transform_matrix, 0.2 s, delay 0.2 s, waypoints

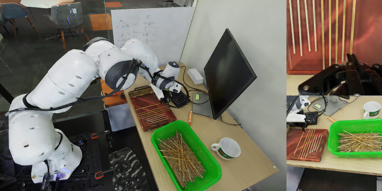R 637 241 79, -4 1 -100, -6 100 1, 3. Camera 249 -327 875, 25 62 -74, 95 -31 6
matrix: -0.997 -0.059 -0.044 0.637 -0.059 0.998 0.010 0.241 0.043 0.013 -0.999 0.079; gripper: 0.003

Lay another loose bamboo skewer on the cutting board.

matrix: -0.999 -0.049 -0.007 0.647 -0.049 0.999 0.002 0.247 0.006 0.002 -1.000 0.053; gripper: 0.000
